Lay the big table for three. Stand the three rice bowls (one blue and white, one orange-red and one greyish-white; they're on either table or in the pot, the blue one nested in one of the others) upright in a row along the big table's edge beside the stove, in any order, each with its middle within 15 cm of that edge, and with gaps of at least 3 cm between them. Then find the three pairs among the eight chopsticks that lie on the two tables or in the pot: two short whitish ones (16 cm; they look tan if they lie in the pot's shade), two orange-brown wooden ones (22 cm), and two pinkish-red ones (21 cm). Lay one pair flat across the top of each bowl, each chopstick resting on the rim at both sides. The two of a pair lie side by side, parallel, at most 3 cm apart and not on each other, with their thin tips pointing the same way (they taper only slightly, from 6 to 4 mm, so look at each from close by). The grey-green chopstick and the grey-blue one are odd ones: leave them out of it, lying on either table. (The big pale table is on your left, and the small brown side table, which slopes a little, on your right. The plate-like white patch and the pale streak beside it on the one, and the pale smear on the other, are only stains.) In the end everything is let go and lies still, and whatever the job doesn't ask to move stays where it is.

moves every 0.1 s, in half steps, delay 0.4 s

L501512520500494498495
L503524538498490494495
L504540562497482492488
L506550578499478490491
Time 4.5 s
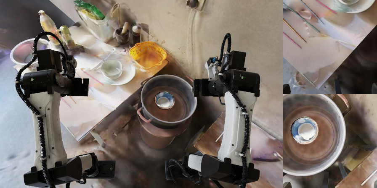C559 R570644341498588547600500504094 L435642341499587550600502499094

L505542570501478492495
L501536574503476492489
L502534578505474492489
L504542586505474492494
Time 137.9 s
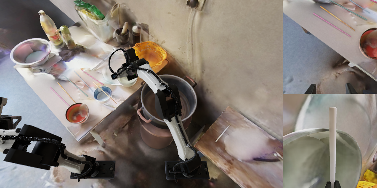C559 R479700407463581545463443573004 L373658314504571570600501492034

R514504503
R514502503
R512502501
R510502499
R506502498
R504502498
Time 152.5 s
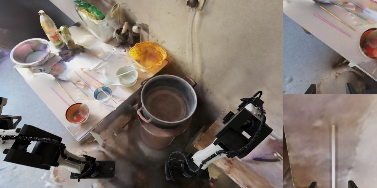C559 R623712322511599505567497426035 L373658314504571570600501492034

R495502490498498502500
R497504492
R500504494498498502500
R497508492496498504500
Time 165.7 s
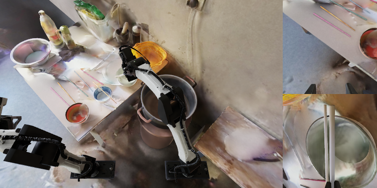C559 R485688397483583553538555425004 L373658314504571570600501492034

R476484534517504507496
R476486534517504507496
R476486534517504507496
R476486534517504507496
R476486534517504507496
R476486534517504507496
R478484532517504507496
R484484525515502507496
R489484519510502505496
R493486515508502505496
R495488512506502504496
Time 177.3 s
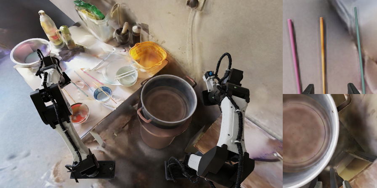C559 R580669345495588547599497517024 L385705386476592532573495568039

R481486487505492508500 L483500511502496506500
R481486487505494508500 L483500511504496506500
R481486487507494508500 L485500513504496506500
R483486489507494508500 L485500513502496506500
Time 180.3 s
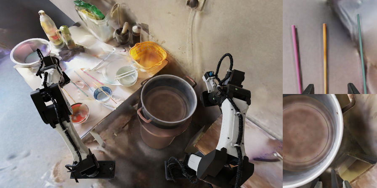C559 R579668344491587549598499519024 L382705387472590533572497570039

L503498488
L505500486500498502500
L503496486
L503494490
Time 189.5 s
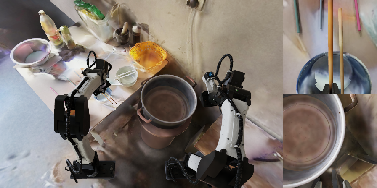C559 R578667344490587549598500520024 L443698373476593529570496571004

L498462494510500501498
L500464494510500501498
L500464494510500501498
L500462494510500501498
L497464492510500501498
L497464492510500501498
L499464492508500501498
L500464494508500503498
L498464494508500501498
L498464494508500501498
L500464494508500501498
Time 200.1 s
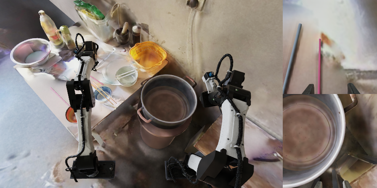C559 R578668344490587549598500520024 L415705421459582540558490580039

L485510487496500504500
L483500493
L484492499500500504500
L486498497
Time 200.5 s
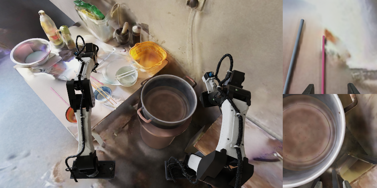C559 R578668344490587549598500520024 L415709420459583538558492581039

L488504495
L488508495498500504500
L488512495496500502500
L488512495
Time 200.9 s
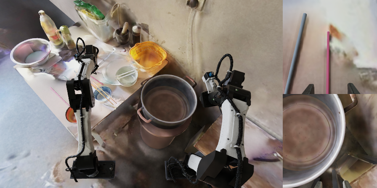C559 R578668344490587549598500520024 L414712418459584536558494581039

L488516495494500502500
L490522495494502502500
L489526493494502502500
L489522493494502502500
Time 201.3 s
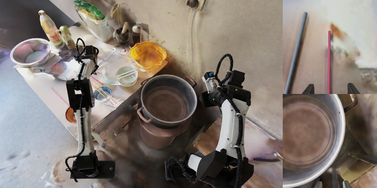C559 R578668344490587549598500520024 L414713418458584535558494581039

L489522493494500502500
L491528493492500503500
L491530491492500503500
L489526493494500502500
L489518493494500502500
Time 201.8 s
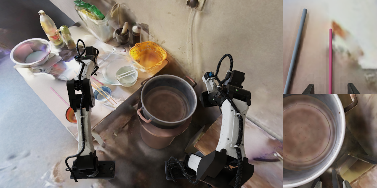C559 R578668344490587549598500520024 L414715418459584534558495581039

L491516493
L491520493494500502500
L491526491492502503500
L491530491492502503500
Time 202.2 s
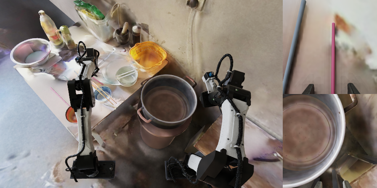C559 R578668344490587549598500520024 L414718417459585532558497582039

L491536489492502503500
L491542487490500501500
L493546486490500501500
L500500500500500500500
L500500500
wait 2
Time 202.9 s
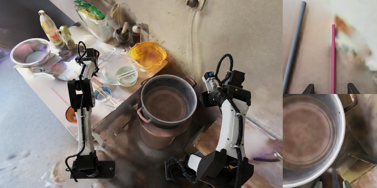C559 R578668344490587549598500520024 L413718417458585532558498582039

L500508498
L500514496496500500500
L500516496
L500520496
L500526494
L500526494494500498462
L500526494494500498462
L502524494496500498484
L503524492
L503524492494500498500
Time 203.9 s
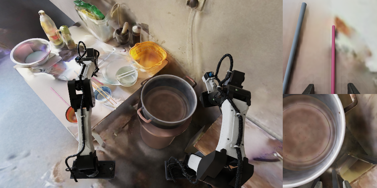C559 R578668344490587549598500520024 L413719418457584532558498582028

L503524492494500498500
L503524492494500498498
L503524492
L503524492494502498498
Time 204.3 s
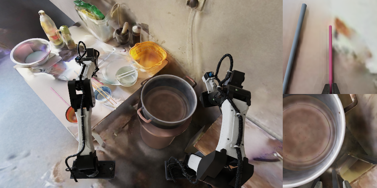C559 R578668344490587549598500520024 L413719418457584532558498582003

L503524492
L503524492
L501524492
L501524492
L501524492
L503500492498500498498
L501476492500502500498
L503440490504502500498
L503404490506502502498
L503360484510502501498
L501316480516500503498
L501320490520500503498
L500346496520500503498
L498352470516492501498
L496350440512484499498
L496360444512484499498
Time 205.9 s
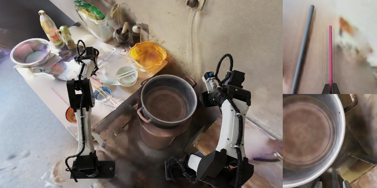C559 R578668344490587549598500520024 L413715415457585530558500582003

L493374430514478499498
L490404415514470497498
L486432395510464497498
L487434425512472499498
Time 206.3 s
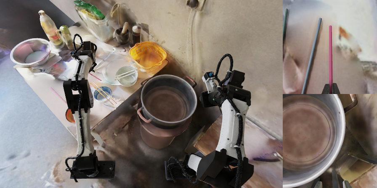C559 R578668344490587549598500520024 L414700412457584532556496583003

L483430431516470501498
L481432425518466501498
L479440405518462501498
L479434433520468503498
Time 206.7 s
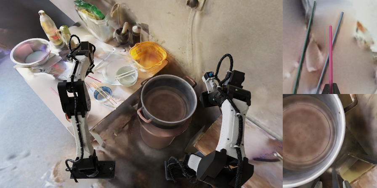C559 R578668344490587549598500520024 L414695400456586527546496589003

L477432437522468504498
L479436433522466504498
L480448411518462505498
L481442437518470505498
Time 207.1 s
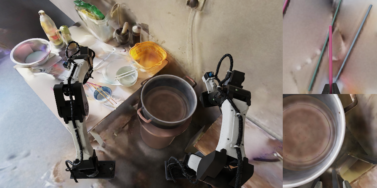C559 R578668344490587549598500520024 L414696389455587520535497594003

L479442435519468507498
L481448425516466505498
L481456401514462505498
L481456397515458507498
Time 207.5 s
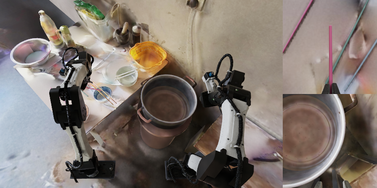C559 R578668344490587549598500520024 L413696378453587514522496598003

L481458397513458507498
L483462401511460507498
L484464419508468505498
L487468425507472508498
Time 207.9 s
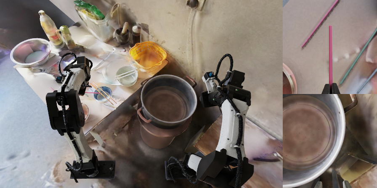C559 R578668344490587549598500520024 L411696369452587509508494599003

L487470431505476508498
L489474431503478508498
L487472437502480506498
L488470443504482506498
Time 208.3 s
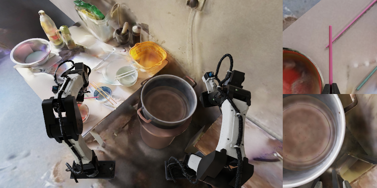C559 R578668344490587549598500520024 L410696356450587503489490599003

L490468447504486506498
L490466451503488508498
L491466455503488508498
L491468455503488508498
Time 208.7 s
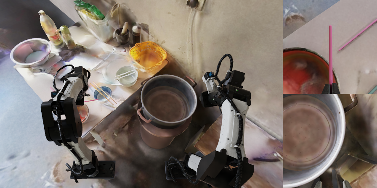C559 R578668344490587549598500520024 L409698350450586498480491598003

L490470451502488506498
L491468455502490506498
L491464463502492506498
L494464468502494506498
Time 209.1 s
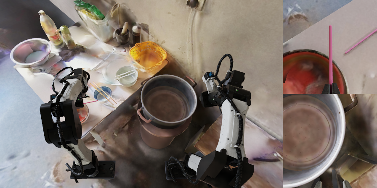C559 R578668344490587549598500520024 L409698347450586496476490597003

L494464470500496506498
L494464470500496506498
L494464470500496506498
L494464470500496506498
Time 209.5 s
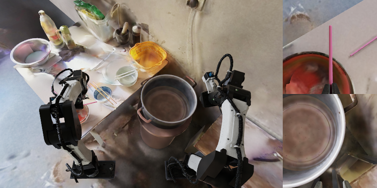C559 R578668344490587549598500520024 L409699345450586495473490596003

L494464470500496506498
L494464470500498506498
L494464470500498506498
L494464470500498506498
L494464470500498506498
L494464470500498506498
L494468474502498506498
L495478482
L497490490
L500498494
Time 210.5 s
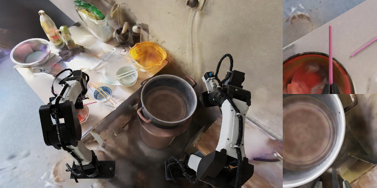C559 R578668344490587549598500520024 L409698344449586495473490596003

L500498494
L500498496
hold
hold
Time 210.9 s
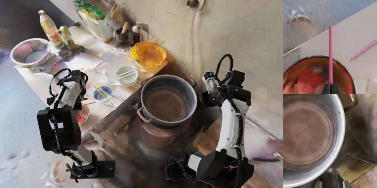C559 R578668344490587549598500520024 L408694342448585495472488595003

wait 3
L496502496498498500498
L494506496
L492510497496498500498
L490516497494500500498
L492520499492502499498
L494524500490502499498
L496528502490502499498
L498534502488504497498
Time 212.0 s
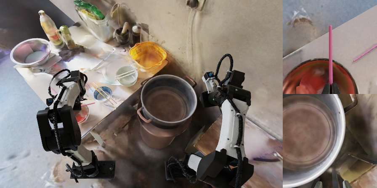C559 R578668344490587549598500520024 L407694341447585494471489595003

L500538502486504497498
L500538502486504497498
L500540502486504497498
L500538502486504497498
